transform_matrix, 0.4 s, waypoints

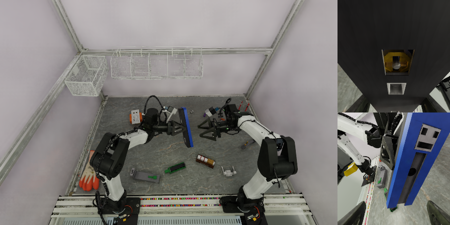R 309 -111 202, -5 97 -24, 88 -8 -48, 89. L 339 -18 186, 4 -99 -15, -71 -14 69, 68. Camera -118 54 881, 63 0 -78, -1 -100 -1
right matrix: 0.482 0.875 -0.047 0.309 0.233 -0.076 0.970 -0.111 0.845 -0.478 -0.240 0.202; gripper: 0.089
left matrix: 0.704 -0.709 0.044 0.339 -0.078 -0.139 -0.987 -0.018 0.706 0.691 -0.153 0.186; gripper: 0.068

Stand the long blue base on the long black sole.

right matrix: 0.488 0.871 -0.054 0.305 0.229 -0.068 0.971 -0.111 0.842 -0.487 -0.233 0.203; gripper: 0.090
left matrix: 0.555 -0.831 -0.037 0.328 -0.055 0.008 -0.998 -0.039 0.830 0.556 -0.041 0.225; gripper: 0.028
